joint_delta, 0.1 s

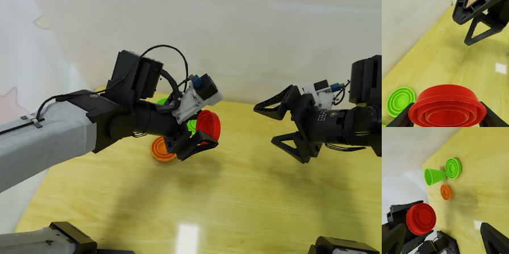R joints -7 61 42 -41 -47 36, 251 -133 178, 43 69 -58, -26 -52 -81, 92. L joints -28 72 43 -17 35 27, 247 -8 164, 24 -77 -58, -94 -33 4, 76. Camera -48 0 594, 57 5 -82, 5 -100 -2

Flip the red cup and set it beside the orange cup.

R513480560422712330501 L456571582394361675486
